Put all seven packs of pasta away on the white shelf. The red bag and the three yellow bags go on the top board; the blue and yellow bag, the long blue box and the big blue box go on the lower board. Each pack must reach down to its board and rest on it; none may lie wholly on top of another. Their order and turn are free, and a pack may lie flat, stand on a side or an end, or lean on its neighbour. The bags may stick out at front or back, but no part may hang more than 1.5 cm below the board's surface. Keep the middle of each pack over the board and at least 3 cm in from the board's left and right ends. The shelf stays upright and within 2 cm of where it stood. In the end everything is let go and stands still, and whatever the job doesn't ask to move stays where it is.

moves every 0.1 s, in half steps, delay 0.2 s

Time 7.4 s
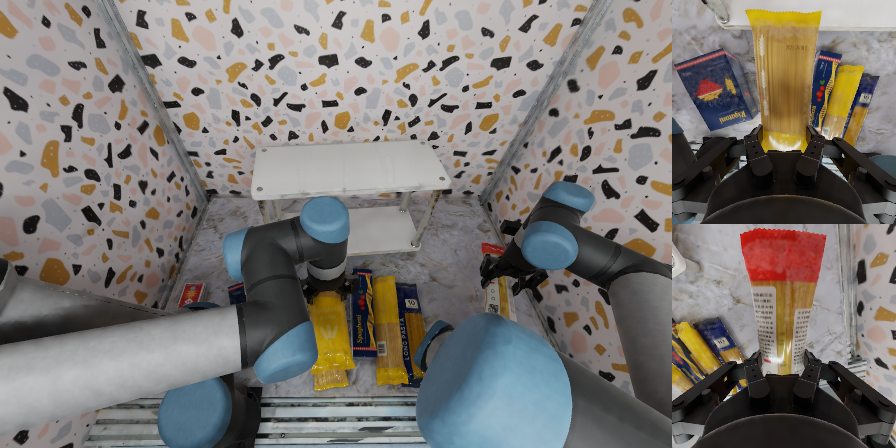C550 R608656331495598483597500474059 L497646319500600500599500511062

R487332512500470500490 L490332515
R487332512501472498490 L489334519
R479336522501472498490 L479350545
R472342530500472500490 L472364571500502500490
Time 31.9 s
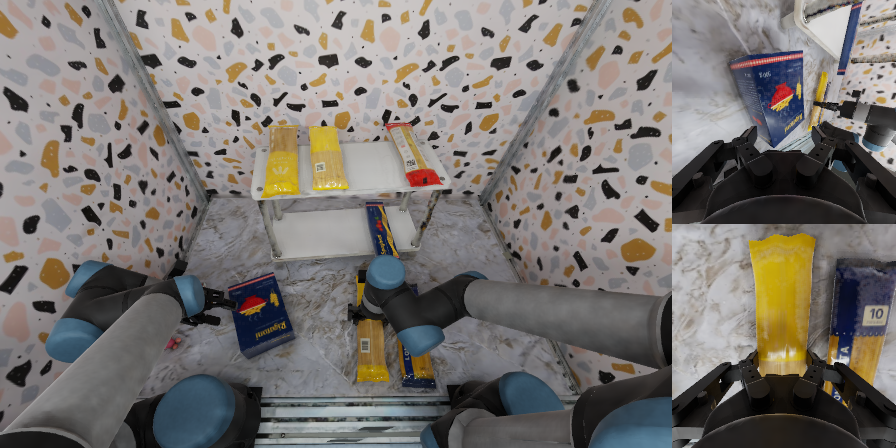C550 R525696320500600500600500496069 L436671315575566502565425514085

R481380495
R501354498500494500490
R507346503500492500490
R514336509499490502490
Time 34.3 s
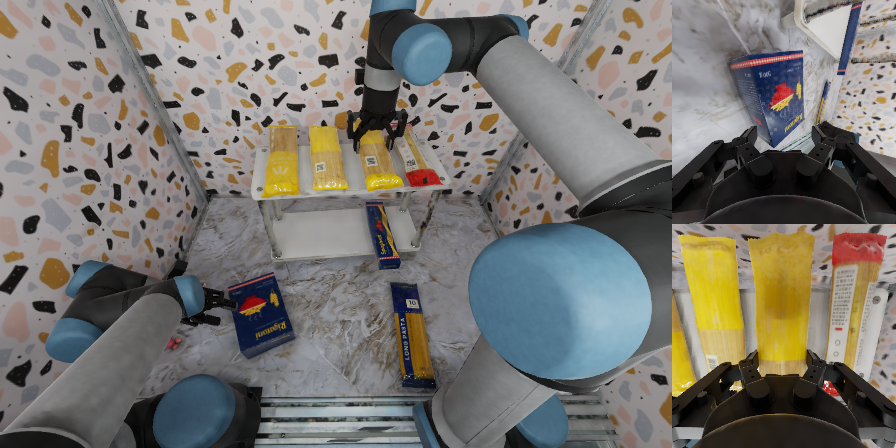C550 R524604401500600500600500509069 L436671315575566502565425514085

R500532513
R500520500
R500514500
R500506500500498500516
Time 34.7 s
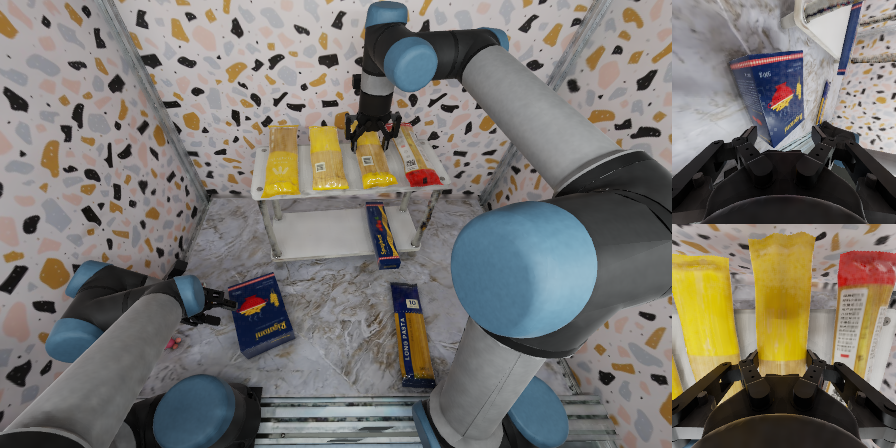C550 R524610404500600500600500509069 L436671315575566502565425514085

R501504498498498499516
R501502498498500499516
R501502498500500500512
hold
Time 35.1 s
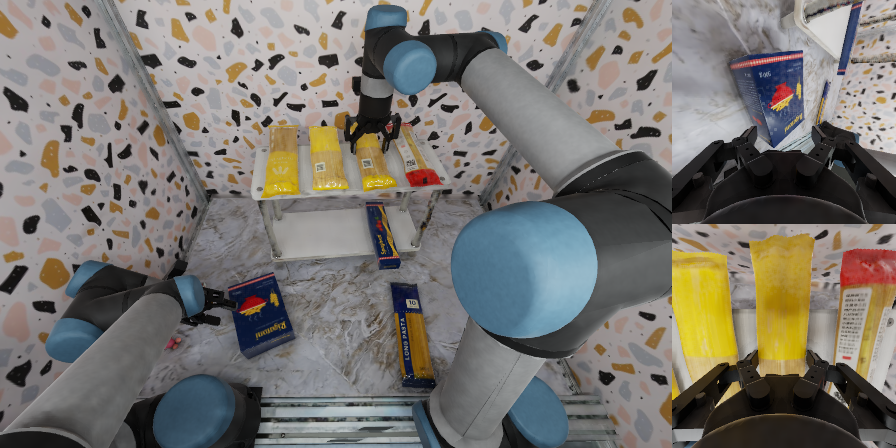C550 R524610404500600500599500510085 L436671315575566502565425514085

hold
hold
hold
R500474500
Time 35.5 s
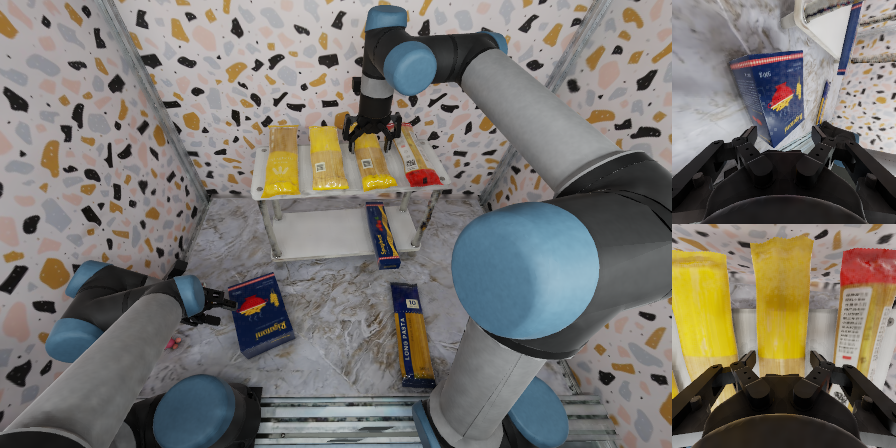C550 R524610404500600500599500510085 L436671315575566502565425514085

R500446500
R479434460
R459442421
R432468372
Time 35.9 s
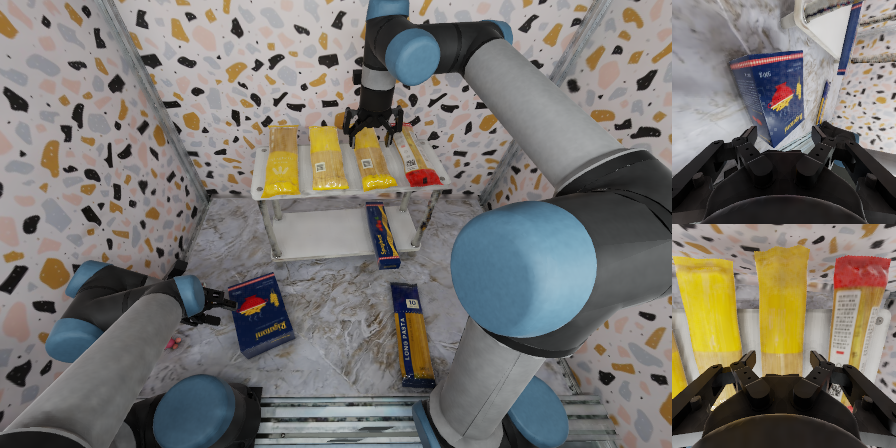C550 R524603403500600500600500510085 L436671315575566502565425514085

R422484355
R413502339
R413500339
R413508339499498502500
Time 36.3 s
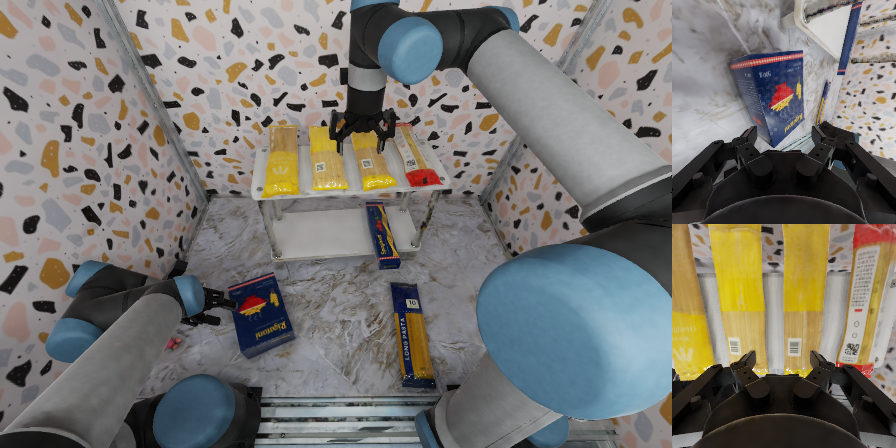C550 R512599380500600500600500509085 L436671315575566502565425514085

R414514340500498504500
R423552363501498513476
R433584383502498522476
R448624421501498530460
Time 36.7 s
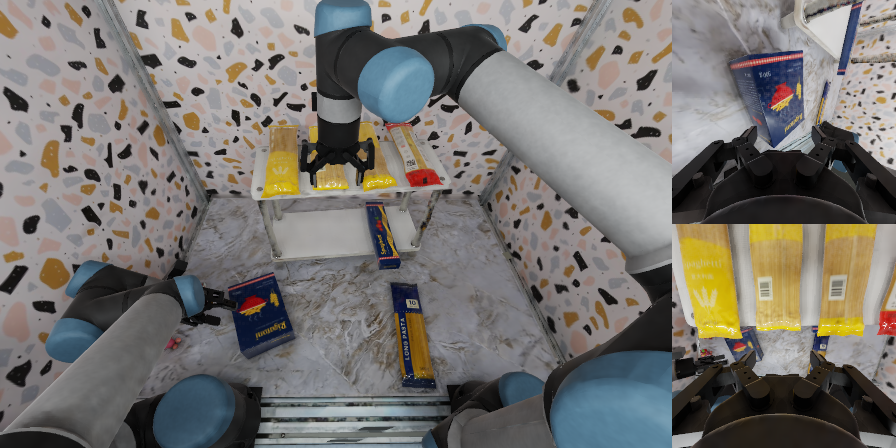C550 R498602353497600500600502509084 L436671315575566502565425514085

R458638442500498534470
R462652460499498536464
R462650464498496533474
R460648470499496532478
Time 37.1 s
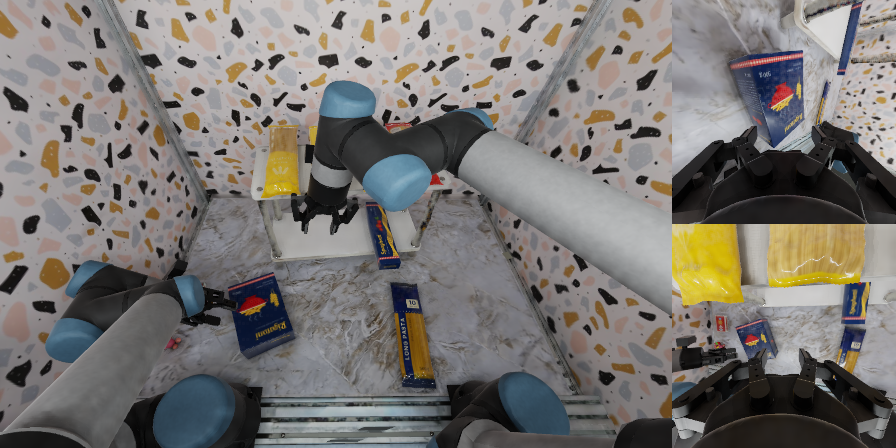C550 R490626342477597501597522509038 L436671315575566502565425514085

R460646475498494529491
R459644478496494528490
R458644480493492525500
R459636485495494519500
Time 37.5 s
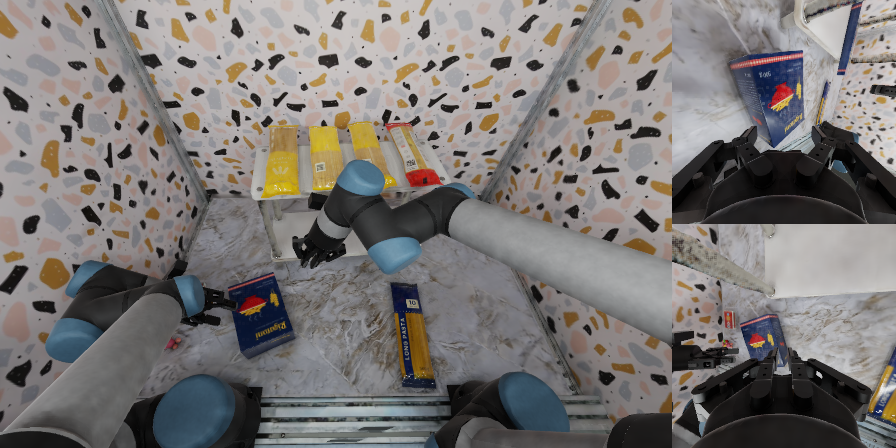C550 R483652338459591499591541511016 L436671315575566502565425514085

R461630490495496513500
R468600494498498506500
R473580492
R483542489
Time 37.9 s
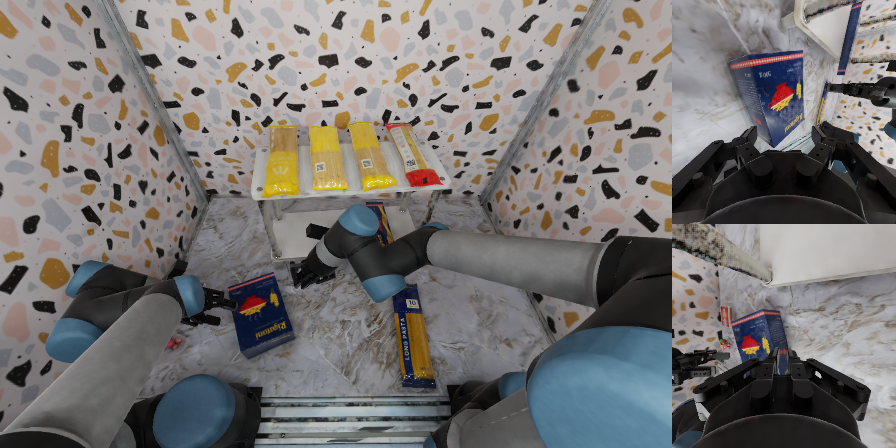C550 R477675337450587495586550512014 L436671315575566502565425514085

R490522488
R494502487
R495502485
R494502487
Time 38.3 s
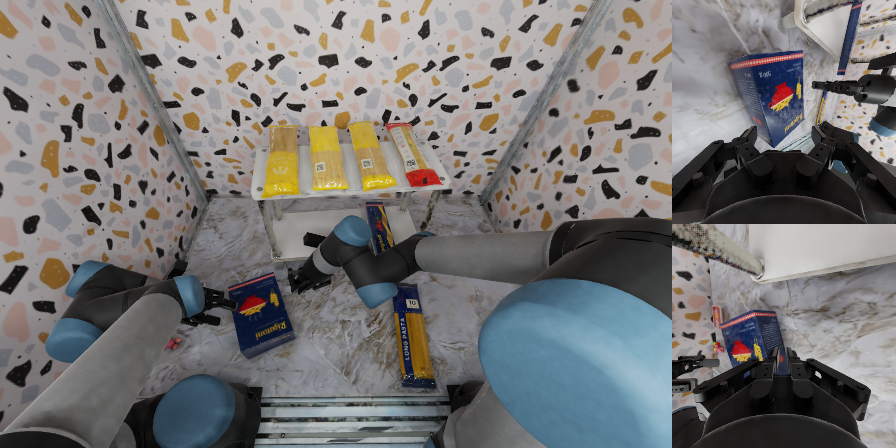C550 R475680337450587495586550512014 L436671315575566502565425514085

R497502490
R498500495
hold
hold
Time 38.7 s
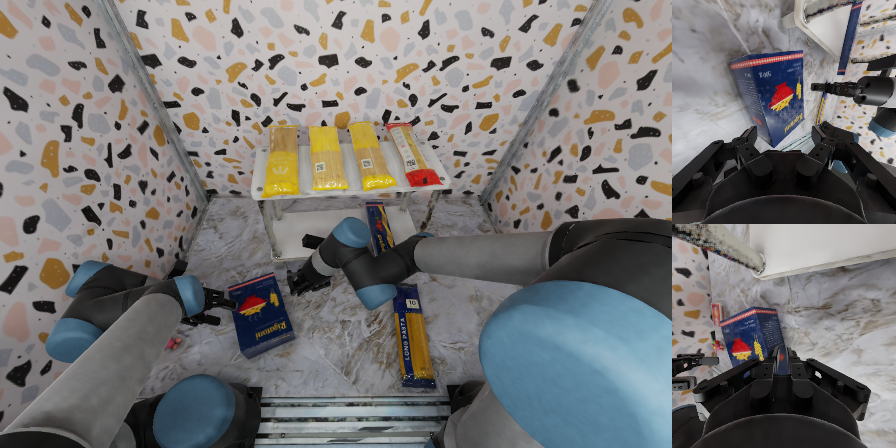C550 R475681336451587495586550513014 L436671315575566502565425514085

hold
hold
R491530497506504502500 L511536506
R480562490510506502500 L521572512500502500500
R473562486508506501500 L529576513
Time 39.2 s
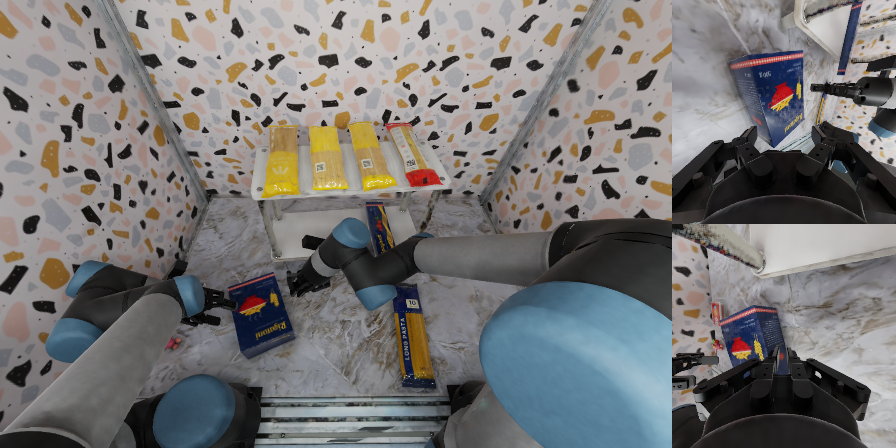C550 R474681336450587495586550513014 L436672316575566502565426514085

R471536485 L529552513
R477510487 L524520511
R478506490 L521510508
R502502490 L521498508500506500500
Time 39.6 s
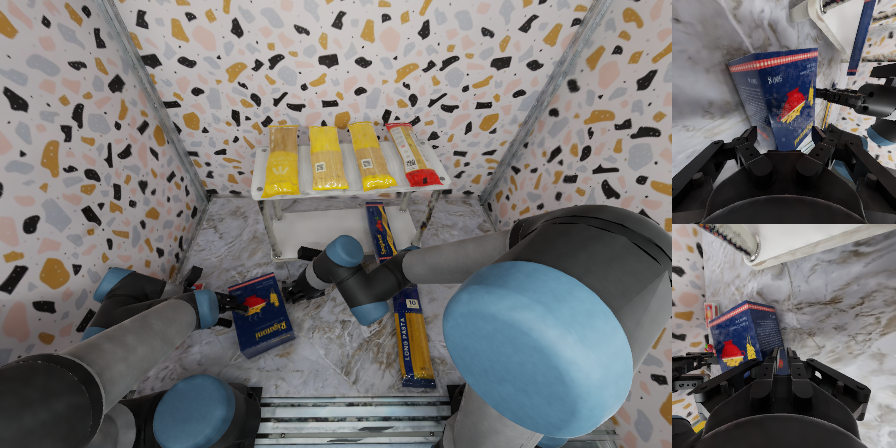C550 R469689333450587500586550512014 L441683318575566501565426513085

R522502487 L527500508498510499500
R538502484500502500500 L530498511498514499500
R539500487499506502500 L532498512500512500500
R538500489499510502500 L533496514502514501500
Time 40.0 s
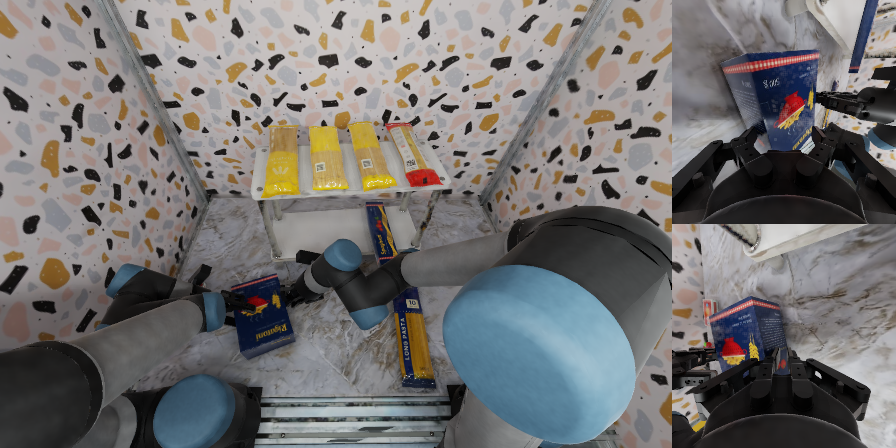C550 R472689331450587500586549513014 L445683319575566496566426511085

R540500489497512501500 L535496515503514499500
R538498489497514501500 L536496513501514498500
R540498489499514502500 L536496513501512498500
R527498497499510502500 L524494511500508500500
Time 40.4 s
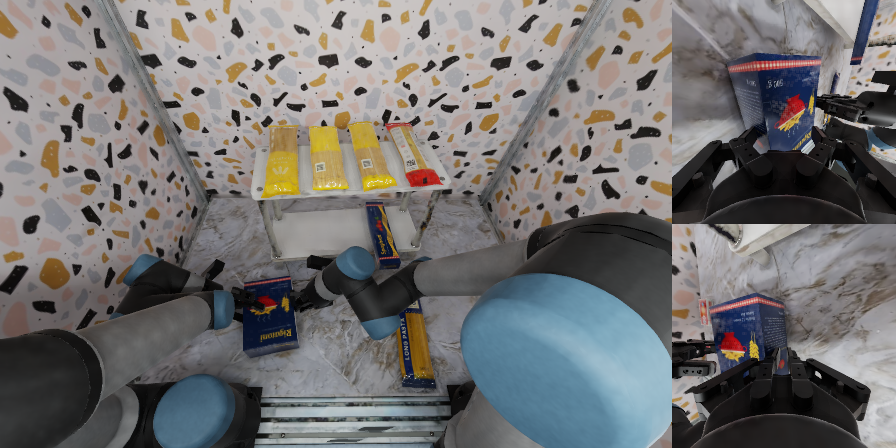C550 R477690328450587502587550508014 L450683320574567491567426506085

R516498504 L514492509
R509498510500502506500 L508480507
R512498509500502511500 L512470507
R515500510499502515500 L517458506
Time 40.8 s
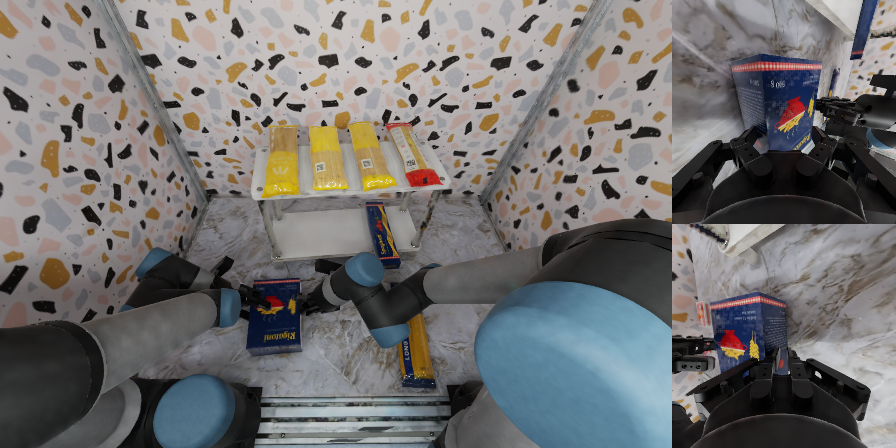C550 R481690326450586504586550504014 L453683321573567487568426504085

R517500511499502515500 L521454506
R522502510500502517500 L528448506
R522504510499502519500 L533446508
R522506508499502519500 L538446508
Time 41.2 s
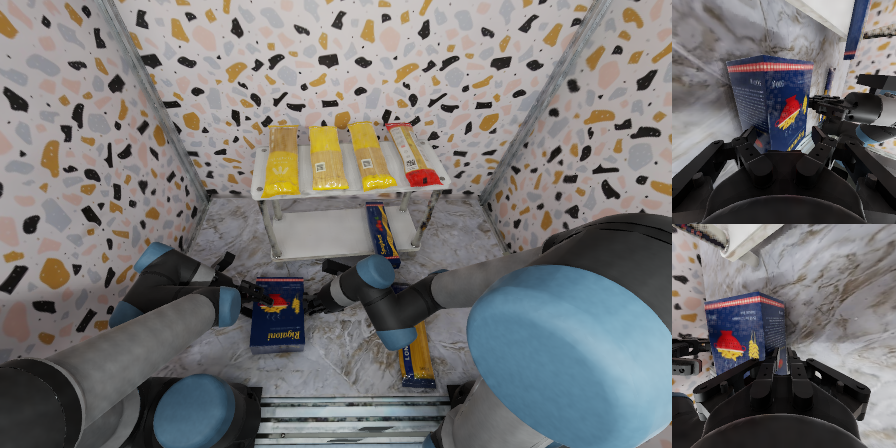C550 R484690326442582504582557504014 L456676322573567487568427504085

R520508510497502518500 L541448509
R521508508499502519500 L547452507
R520510510499502521500 L547454507
R521512508499502519500 L547460507
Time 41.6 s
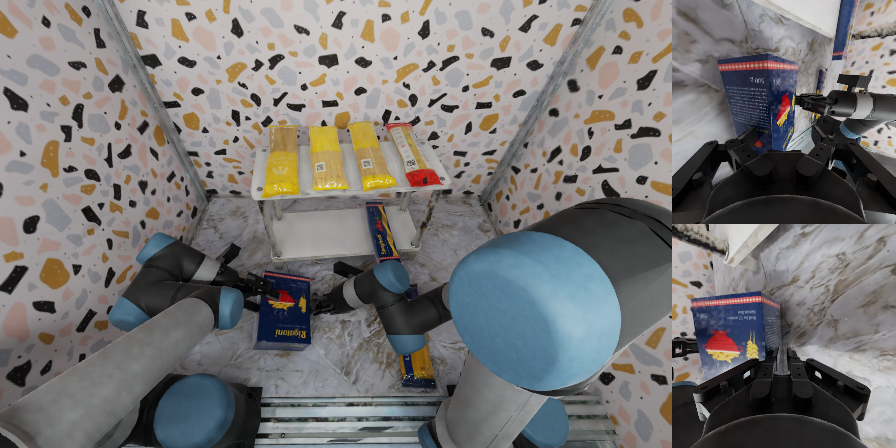C550 R487691327434575503575566503014 L463668322573567487568427504085

R520514510498502516500 L545464506
R521514508499502515500 L542470507
R520512510499502515500 L540474506
R531506509498502510500 L538478506502500501500
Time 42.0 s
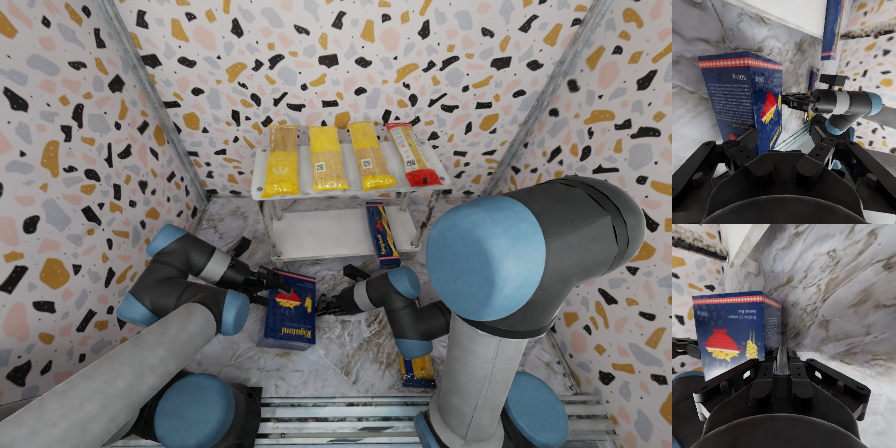C550 R490693327426567503567574503014 L470662323574567487567426504085

R541502511 L540480506502500505500
R558488511500502494500 L543482505502500507500
R566478512500502487500 L547482505501500509500
R572460514501502479500 L551484506501500509500
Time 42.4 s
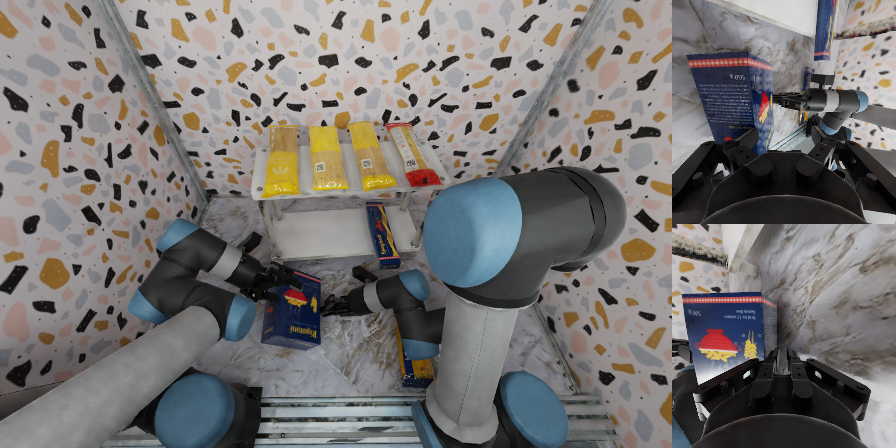C550 R495694327424564502564576503014 L476660324572568488569427503085

R572454514500504477500 L553486507500500511500
R568440513500504470500 L551490506501500509500
R568434513501504468500 L549492506501500509500
R563426513500504466500 L545494506
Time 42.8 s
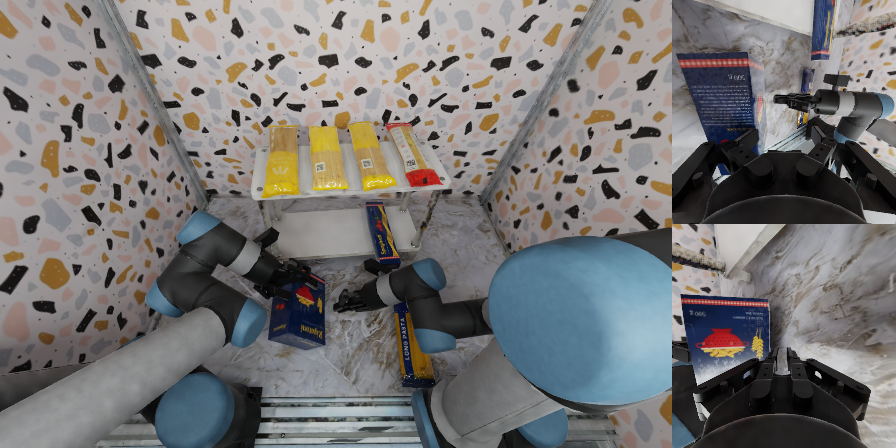C550 R508686328434575503575566503014 L486657324568573487574432504085

R560426512501504464500 L545496506
R551430513501504464500 L543498505
R544434508501502464500 L543498505
R534444506500502470500 L536494507
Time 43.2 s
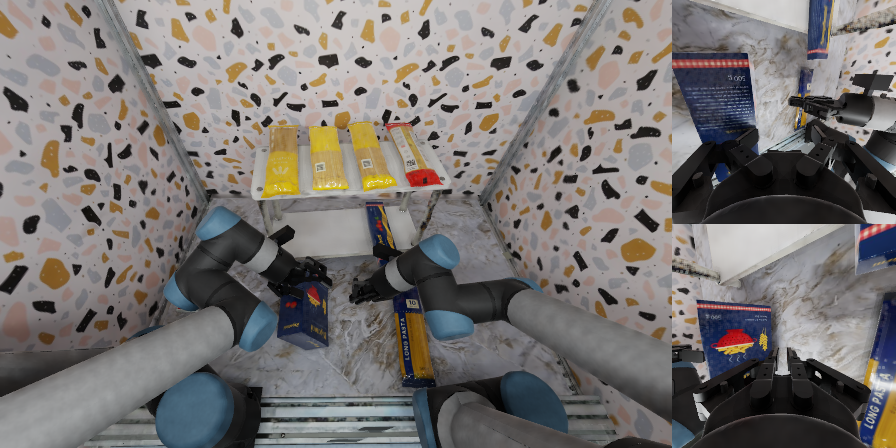C550 R518673329453588504588547502014 L494657325566574487575434504085

R528450504500502472500 L534492506
R518464503499502478500 L519478505
R512472502500502483500 L512464502
R504486501500500494500 L501468503
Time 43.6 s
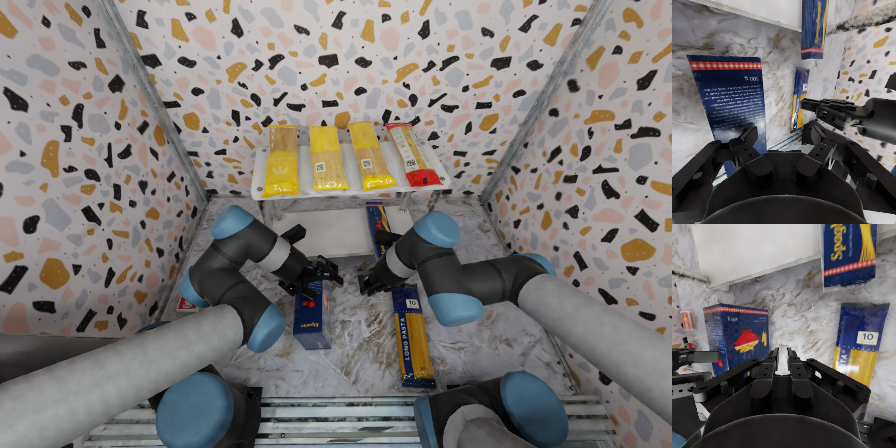C550 R524664330469595504595531501014 L500656325566574487575434504085

R502494501 L503482503
L501496503
L501496503
L501496503
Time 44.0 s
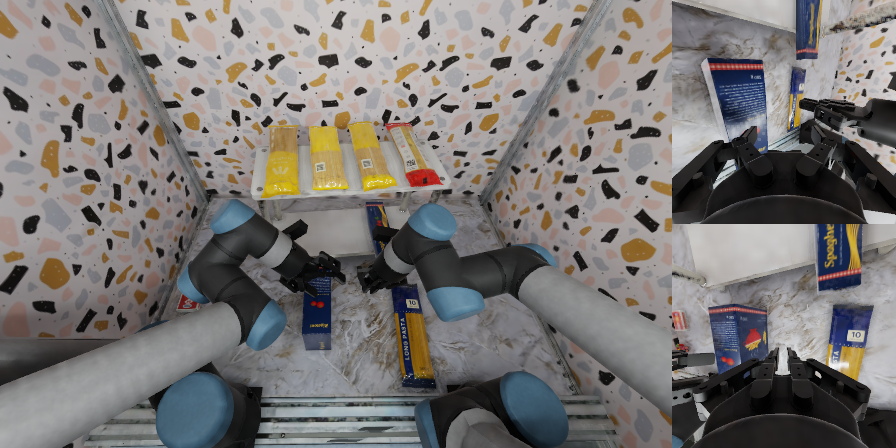C550 R524662330472596504596528501014 L500653325566574487575434504085

L501496503
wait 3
R487498489515502495510 L474490501
R472494477527504491510 L449484500
R450490458546506485525 L408480500500502500500
R440488450555506484516 L387484500498504499500
R434488441562506483530 L371494503499506497500
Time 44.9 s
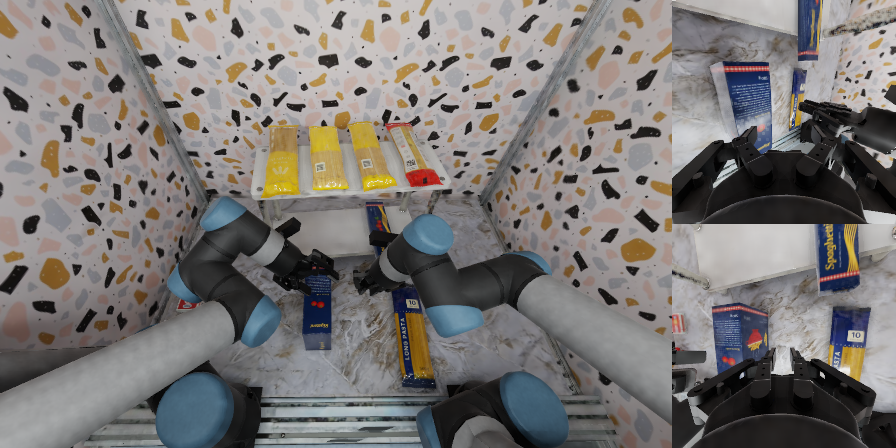C550 R520662327477596518597523502025 L492651325565575487575434503085

R438488443559506484519 L368502504499506497500
R439488445555506484529 L368506504499508497500
R439488445555504484517 L368506504498508499500
R428494447553504484527 L371506503499508497500
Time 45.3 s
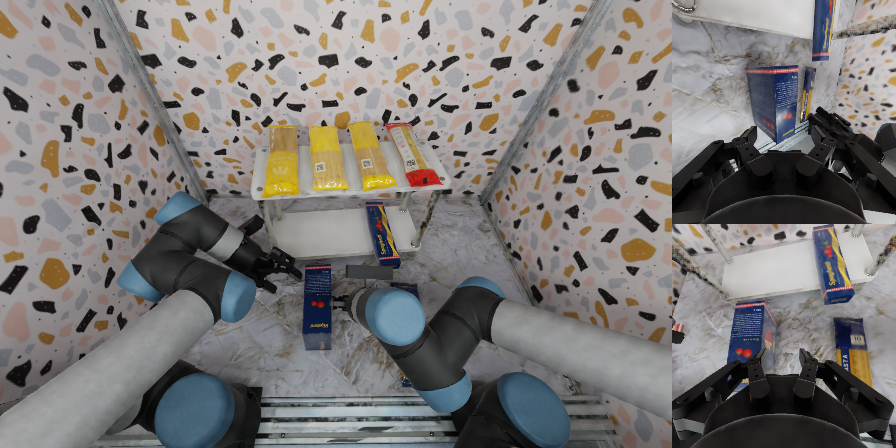C550 R511659319487586550599513504054 L472650326565574484575434502085

R417498448552504485516 L371508503498506499500
R418506461536502490515 L394508503498506499500
R429510473521500495500 L418506502
R457508488507500498500 L460504500
